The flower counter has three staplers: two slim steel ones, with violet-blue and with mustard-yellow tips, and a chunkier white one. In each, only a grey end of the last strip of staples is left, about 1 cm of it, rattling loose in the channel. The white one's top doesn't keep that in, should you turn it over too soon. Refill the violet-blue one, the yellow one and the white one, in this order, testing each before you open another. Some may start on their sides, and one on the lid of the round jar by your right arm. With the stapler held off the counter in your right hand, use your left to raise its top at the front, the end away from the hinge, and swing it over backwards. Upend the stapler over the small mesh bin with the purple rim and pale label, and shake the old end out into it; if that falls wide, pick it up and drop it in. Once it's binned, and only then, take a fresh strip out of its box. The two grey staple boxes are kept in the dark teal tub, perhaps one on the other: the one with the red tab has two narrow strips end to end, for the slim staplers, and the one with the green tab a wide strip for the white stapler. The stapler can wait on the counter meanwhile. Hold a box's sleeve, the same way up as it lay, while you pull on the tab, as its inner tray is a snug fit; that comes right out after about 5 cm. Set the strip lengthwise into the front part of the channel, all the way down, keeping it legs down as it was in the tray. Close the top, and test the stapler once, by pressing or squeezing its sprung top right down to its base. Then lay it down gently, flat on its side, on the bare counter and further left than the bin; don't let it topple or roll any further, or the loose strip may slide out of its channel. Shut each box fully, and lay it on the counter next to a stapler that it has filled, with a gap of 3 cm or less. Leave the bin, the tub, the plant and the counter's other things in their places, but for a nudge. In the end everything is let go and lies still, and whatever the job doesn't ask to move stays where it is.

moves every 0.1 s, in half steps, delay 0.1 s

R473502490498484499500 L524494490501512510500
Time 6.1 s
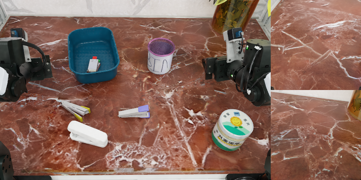C549 R567622395482540590598496521093 L419626390479549585598505521094

R447506478497468497500 L548486478503524520500
R425508465495454497490 L566480467503534530483
R410508455495446495490 L568466468509538535483
R407508443495442495487 L565460473512538538478
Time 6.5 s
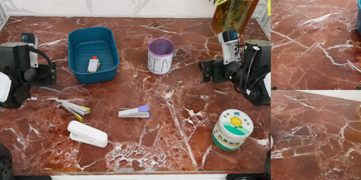C549 R562623393471541586594496533087 L427626385487549586599513508082

R408508437495440495492 L565462471512538540487
R410510430495440495489 L564464469510538541480
R411512425493440496493 L563466470510538541486
R415512418493440496489 L560470468508536541480
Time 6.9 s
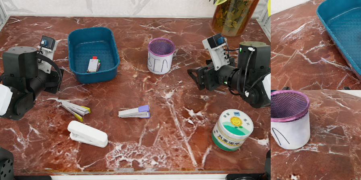C549 R547624384447544573580496560070 L440620380501542591594531484052

R419512417493440496492 L561478464506536542487
R425514414492440494489 L561484462504536542480
R429516413492438494493 L559484463504536542486
R435514413493438496495 L558486461504534542479
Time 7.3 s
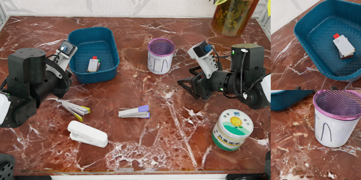C549 R537625375433547557563496578058 L451617376513540591583546468030

R440510418493438496500 L559488463504534542486
R446504423495438497500 L559486465504534542486
R448500426496438499500 L558482467506534542493
R459504426494438500500 L561470470508534541493
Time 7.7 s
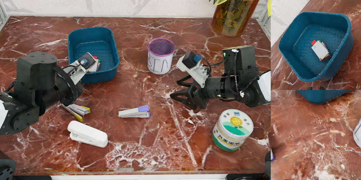C549 R528627364420551533536497593055 L463616368526543586561562451002

R464510424491438498500 L564464474510536539500
R476516428489438497500 L564464476510534539500
R484518428489436497500 L564468474510534539500
R491514440489452499500 L563468472510536539500
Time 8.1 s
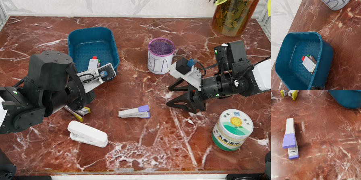C549 R524628358416553513513498599055 L474613363535545582540572443000

R496508450490468501500 L561470472510536539500
R498504459490482502500 L557474473509534537500
R499500471491488504500 L550480477506528533500
R497498478493492504500 L541482482507524529500
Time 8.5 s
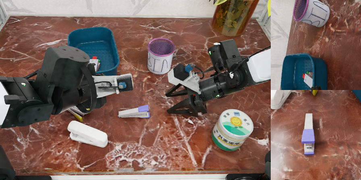C549 R524630353416554500499499600055 L486609357544550574512579440000

R498496482491494504500 L523484492505514519500
R497498486493496504500 L519484493506512515500
R498498492494496501500 L519482495505510513500
R497498497 L523478494505512511500
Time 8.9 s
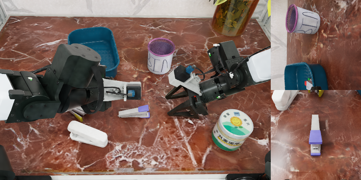C549 R524629351415553496496502600055 L489609355545554571501580440000

L522476497506510509500
L520478497506508509500
L519480495506508509500
L520480497506508507500
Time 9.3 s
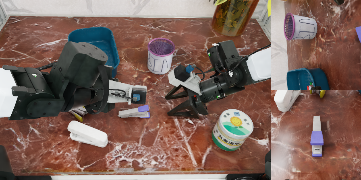C549 R524629351415553495496503600055 L492608354546556569493580440000

L516478500505506505500
L511478503505504503500
L507480504
L505482505
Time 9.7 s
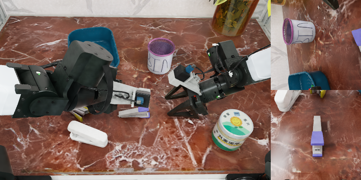C549 R523629351415553495495503600055 L494608353547557568488580441000

L505482505
L505480505
L505482505
L503488503
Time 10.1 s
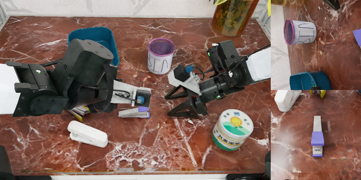C549 R523629351415553495495503600055 L494606353547556568487580442000

L500494502
hold
hold
R486516501
R471530501
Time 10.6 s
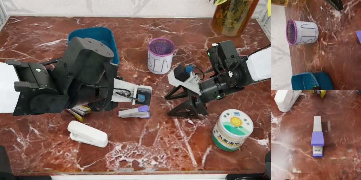C549 R523629351415553495495503600055 L494606353547556568488581443000

R461544500
R460550504
R471538507502508500500
R481522513504508501500
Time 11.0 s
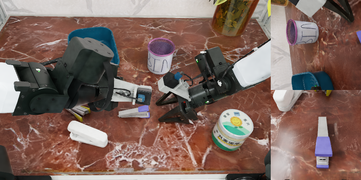C549 R516636349416553491492505600055 L494605353547556568488581443000

R491508515506508500500
R499506511504506499500
R497512505501506498500
R492516502
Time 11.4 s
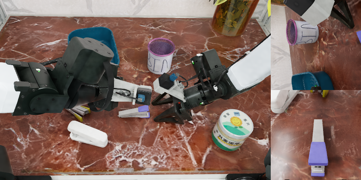C549 R515636351415552494494502600055 L494605353547556568488581443000

R485520500
R482522501
R486520503
R489516507
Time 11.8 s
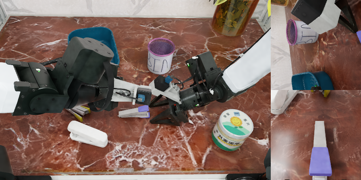C549 R511639349415552493493503600055 L494605353547556568488581443000

R496510509504506499500
R498506509
R502506508
R503506503
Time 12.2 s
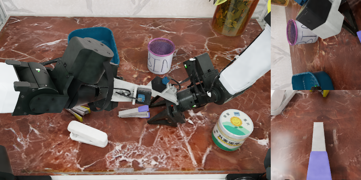C549 R510639350415552494494502600055 L494605353547556568488581443000

R505514503
R504520501
R504520499
R506514499
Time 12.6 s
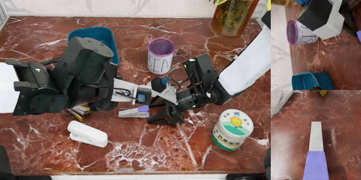C549 R510640351415552495495502600055 L494605353547556568488581443000

R504508499500502498460
R506508499500502498460
R506508499500502498464
R506508499500502498483
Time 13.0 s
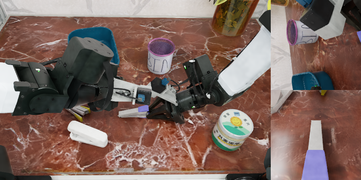C549 R510640351415552495495501600017 L494605353547556568488581443000

R506508499500502498484
R506508499497502497484
R506508499
R506484499
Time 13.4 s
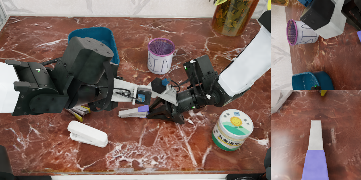C549 R510640351414552495495501600017 L494605353547556568488581443000

R506462499495502497490
R504446501481506499490
R500434506472510503490
R493426514463514507490
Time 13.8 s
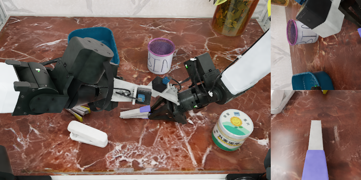C549 R511638349416554494497507600017 L494605353547556568488581443000

R494422516459514510490
R496416516453514512490
R493412514454514514490
R494426508467508515490
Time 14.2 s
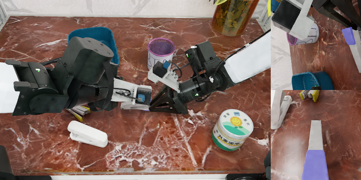C549 R512631353416554491509529595017 L494605353547556568488581443000

R493428504469506516490
R493432504471504516490
R490426511473506515490
R488430511484502517490
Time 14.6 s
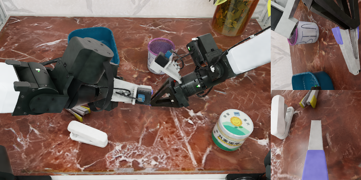C549 R512627354415551488515545588017 L494605353547556568488581443000

R490434509485502516490
R491436506487502516490
R492432510489502515490
R491430513490502517490
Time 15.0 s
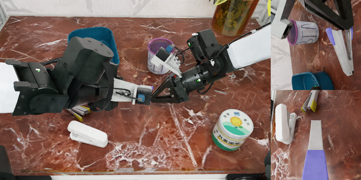C549 R512625354415550486518553583017 L494605353547556568488581443000

R491428513490502517490
R490432511492500518490
R490438509498498517490
R489442507502498516490
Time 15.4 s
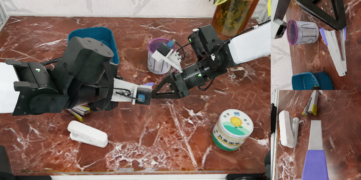C549 R512622355414548485520559578017 L494605353547556568488581443000

R489446507504496516490
R489446507506496517490
R489446507508496516490
R489446507508496516490
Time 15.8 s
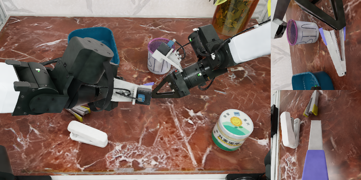C549 R512622355414548485520561577017 L494605353547556568488581443000

R490452509510496514490
R493468506507496511490
R499488502
hold
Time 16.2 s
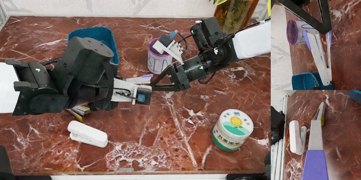C549 R511615356411542485515559579017 L494605353547556568488581443000

R502504500
R500506498
R500506500
R500506500
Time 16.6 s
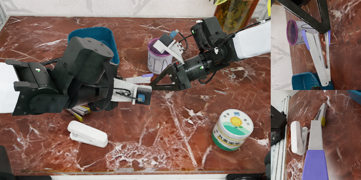C549 R511615356410542485514559579017 L494605353547556568488581443000

R500506500
R500506500
R500504500
R500504500
R500504500
R500504500 L527504499498500499508
R500504500 L555508498
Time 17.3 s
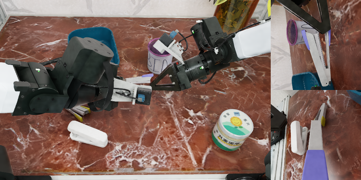C549 R511615356410542485514559580017 L495605353547555568488581443000

R500504500 L578512499495498497500
R502504500 L581516502495494497500
R502504501 L555518521499492494500
R502504501 L530522538500492494500
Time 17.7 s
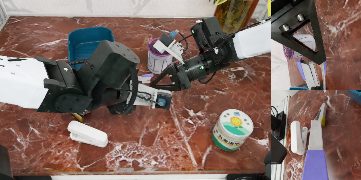C549 R511615356410542485514559580017 L506608352548558565485579441000

R500504500 L510522541501492496500
L503520538501494496500
L504510526
L506504515
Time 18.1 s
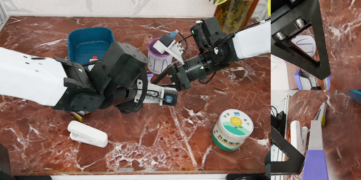C549 R511615356411542485514559579017 L508611356546558567488579440000

L504504509
L504506507
L502508508
L502510508
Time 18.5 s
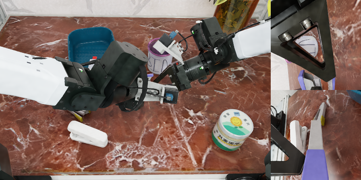C549 R511615356411542485514559580017 L509610357547556568490580441000

L493492522
L485472539
R499496496 L471456549
R496494493 L457454550
